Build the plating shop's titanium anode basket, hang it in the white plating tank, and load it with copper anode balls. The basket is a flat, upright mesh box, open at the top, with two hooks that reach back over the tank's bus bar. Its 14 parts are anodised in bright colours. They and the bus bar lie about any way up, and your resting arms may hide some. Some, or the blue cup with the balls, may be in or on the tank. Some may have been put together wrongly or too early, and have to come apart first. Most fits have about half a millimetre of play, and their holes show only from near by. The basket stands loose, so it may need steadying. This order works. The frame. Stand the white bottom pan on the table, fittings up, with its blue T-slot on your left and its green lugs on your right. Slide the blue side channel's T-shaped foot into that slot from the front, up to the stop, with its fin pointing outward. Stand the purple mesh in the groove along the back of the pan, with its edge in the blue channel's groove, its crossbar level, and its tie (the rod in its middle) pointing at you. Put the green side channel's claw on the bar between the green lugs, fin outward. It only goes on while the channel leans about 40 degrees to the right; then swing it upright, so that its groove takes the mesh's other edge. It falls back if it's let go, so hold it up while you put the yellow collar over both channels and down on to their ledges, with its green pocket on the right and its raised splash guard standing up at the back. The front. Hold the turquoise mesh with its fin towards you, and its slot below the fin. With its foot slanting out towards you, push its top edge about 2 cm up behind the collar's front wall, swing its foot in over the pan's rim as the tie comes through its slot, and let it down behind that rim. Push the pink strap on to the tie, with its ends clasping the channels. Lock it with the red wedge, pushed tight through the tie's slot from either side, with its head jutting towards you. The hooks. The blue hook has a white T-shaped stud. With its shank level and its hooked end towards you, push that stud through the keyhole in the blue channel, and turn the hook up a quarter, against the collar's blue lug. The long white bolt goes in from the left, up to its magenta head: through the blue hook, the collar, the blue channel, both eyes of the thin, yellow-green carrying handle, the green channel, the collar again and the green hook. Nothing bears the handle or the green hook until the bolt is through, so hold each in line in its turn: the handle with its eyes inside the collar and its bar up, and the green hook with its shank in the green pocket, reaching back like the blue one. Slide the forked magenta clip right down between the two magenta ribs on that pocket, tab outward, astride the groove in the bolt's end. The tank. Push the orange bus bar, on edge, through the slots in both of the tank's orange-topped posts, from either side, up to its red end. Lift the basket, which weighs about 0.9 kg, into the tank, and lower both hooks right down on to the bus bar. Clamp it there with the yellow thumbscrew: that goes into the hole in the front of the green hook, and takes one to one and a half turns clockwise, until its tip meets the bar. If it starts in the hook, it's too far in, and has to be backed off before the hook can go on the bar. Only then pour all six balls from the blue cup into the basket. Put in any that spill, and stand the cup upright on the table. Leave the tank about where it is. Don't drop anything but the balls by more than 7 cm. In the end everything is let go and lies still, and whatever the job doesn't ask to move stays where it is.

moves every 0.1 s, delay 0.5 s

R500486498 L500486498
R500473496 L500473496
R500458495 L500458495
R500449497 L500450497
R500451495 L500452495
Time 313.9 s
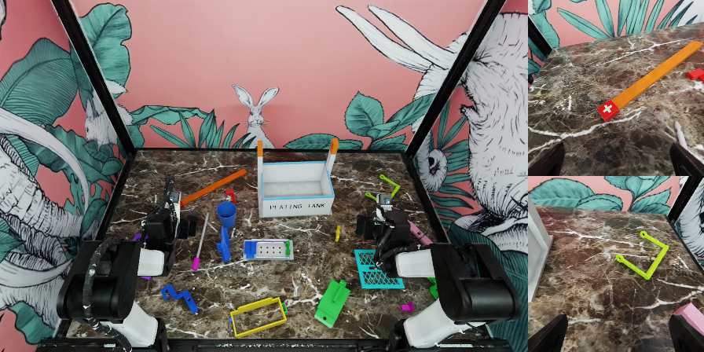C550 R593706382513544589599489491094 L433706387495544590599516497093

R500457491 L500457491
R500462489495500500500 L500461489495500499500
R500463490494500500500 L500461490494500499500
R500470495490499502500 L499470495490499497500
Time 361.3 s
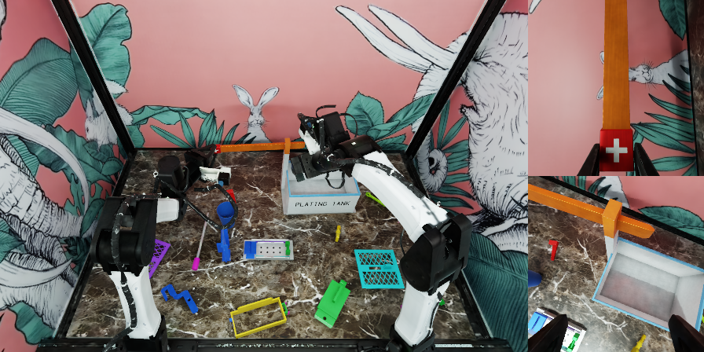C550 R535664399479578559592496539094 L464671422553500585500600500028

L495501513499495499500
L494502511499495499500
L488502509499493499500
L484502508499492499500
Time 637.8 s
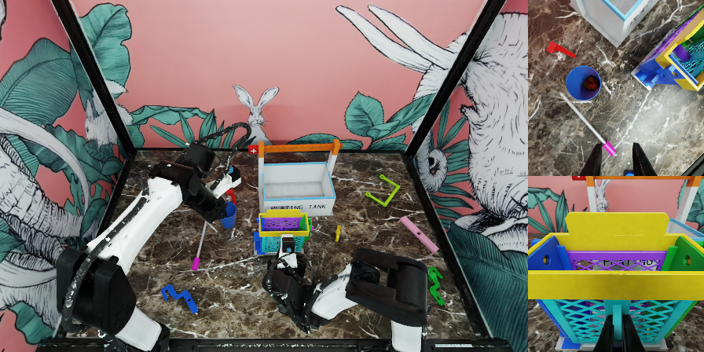C550 R517702355498517599600501502007 L472679367531592525571496429025

R500491503503503502500
R500491503503503502500
R500491503503503502500
R500492503503503502500
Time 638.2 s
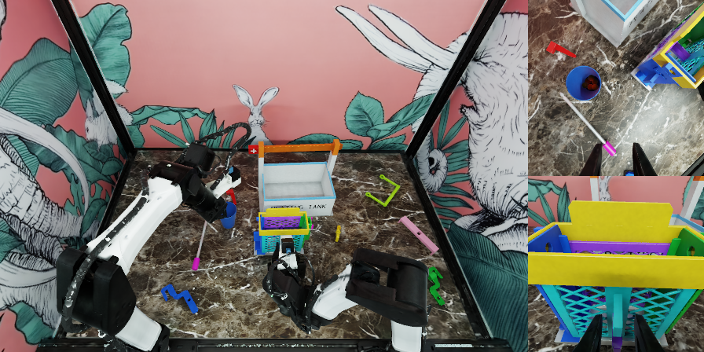C550 R517704355496519598600499505029 L472679367531592525571496429025

R500492502503502502500
R500494502502502502500
R500497501
hold
hold
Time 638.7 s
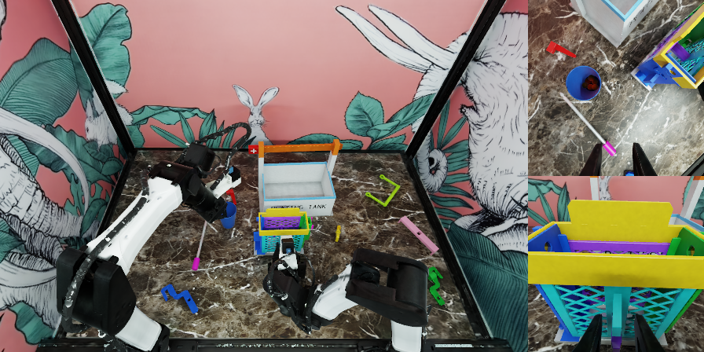C550 R517704355496519598600499505029 L472679367531592525571496429025

hold
hold
R500501497
R500500495
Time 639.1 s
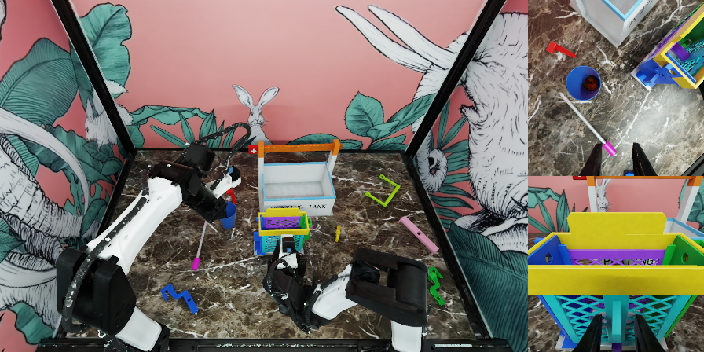C550 R517702355497517599600501503029 L472679367531592525571496429025

R500499493
R501499491
R500498490
R500497489
R501496490
R501494490
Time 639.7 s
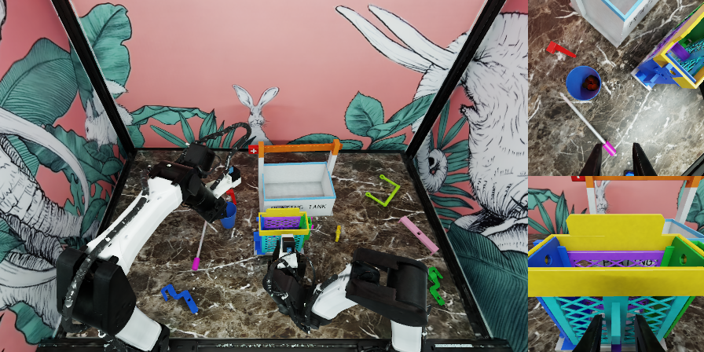C550 R517702355498516599600501502029 L472679367531592525571496429025

R501493490
R501493491
R501492491
R500492491
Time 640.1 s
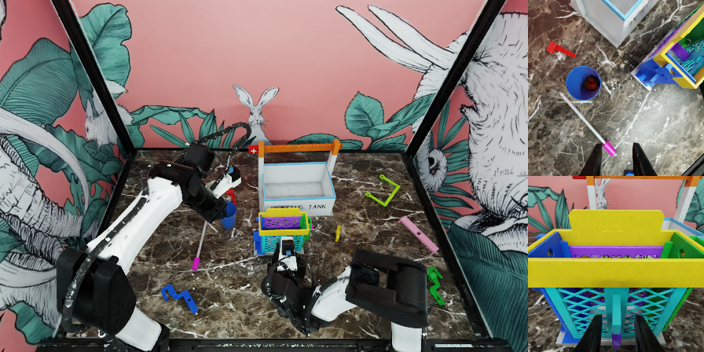C550 R517703353498517599600500502029 L472679367531592525571496429025

R500491491
R499490492
R498489493
R497488494499499501500
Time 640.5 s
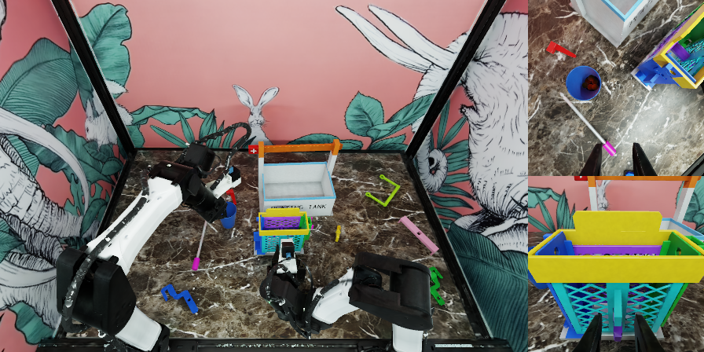C550 R517702352498517599600500502029 L472679367531592525571496429025

R497486495
R497486496
R496485497
R495485497498499501500
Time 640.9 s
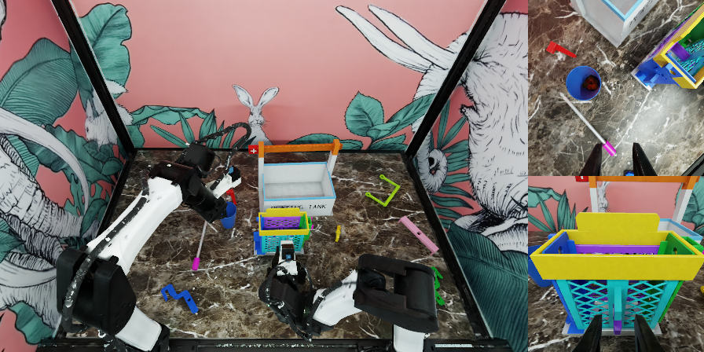C550 R517701350498517599600500502029 L472679367531592525571496429025

R495484498
R495483499
R495483499498498501500
R495482500497498501500
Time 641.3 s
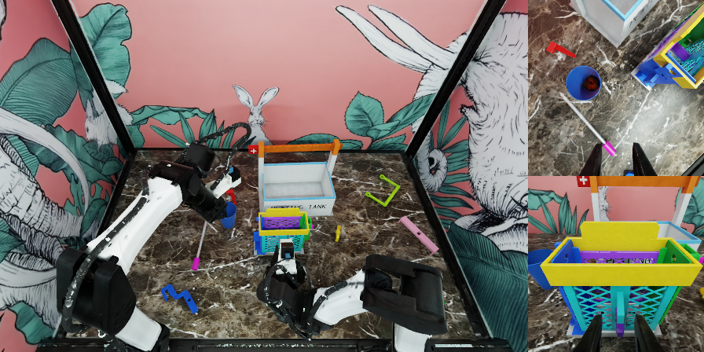C550 R516698350498517598600500502029 L472679367531592525571496429025

R495479501497497501500
R494477502497497501500
R495477502496497501500
R496478502496497500500
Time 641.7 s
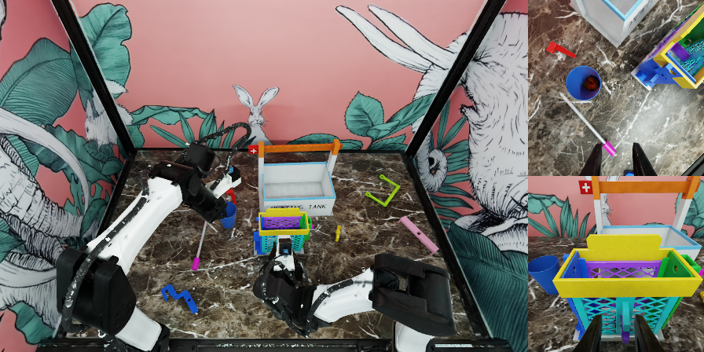C550 R514694350498518598600501501029 L472679367531592525571496429025

R497477502495497500500
R499477501495497500500
R500474501495497500500
R502472501495496500500
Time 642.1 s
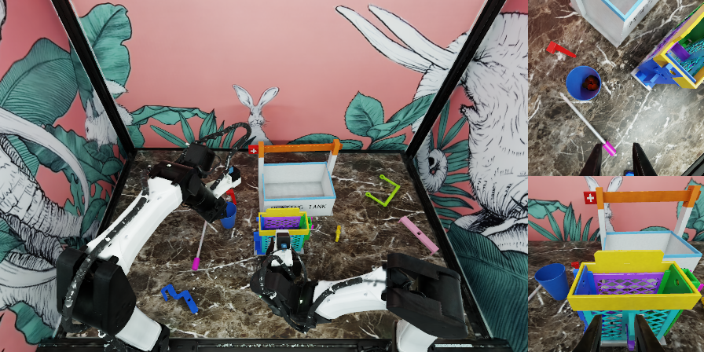C550 R512688351498518598600503502029 L472679367531592525571496429025

R505464501495496501500
R508457501494496501500
R513448499493496501500
R518445497492496500500
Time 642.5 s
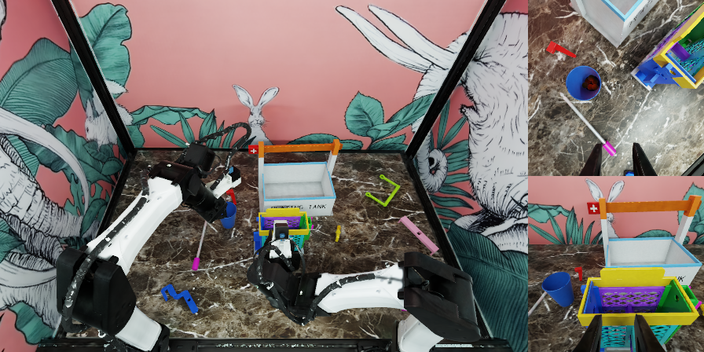C550 R511681352497520598600503502029 L472679367531592525571496429025

R527447493491496499500
R533451490491496498500
R540461493489496494508
R544469496488496491508
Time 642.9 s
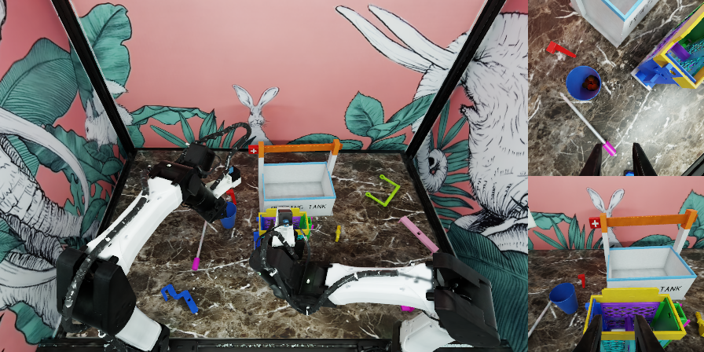C550 R512669354496523597600505503029 L472679367531592525571496429025

R539493508486497484508
R532514517484497478505
R518523513486496479500
R513529514486495479500
